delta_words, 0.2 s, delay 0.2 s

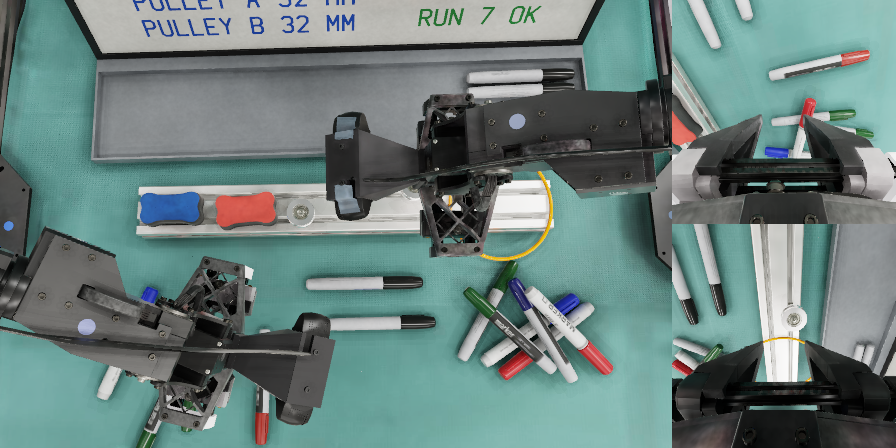R 108 580 152, 0 100 9, -3 -9 100, 46. L -122 605 -5, 2 100 0, -22 1 -98, 45. Camera 681, -1 98 20, 100 1 0

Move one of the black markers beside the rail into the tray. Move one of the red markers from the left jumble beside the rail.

R left 34 down 5 near 40 tipnear 2 tipright 1 open 1 L left 49 near 4 tipnear 1 cw 4 tipright 4 open 1
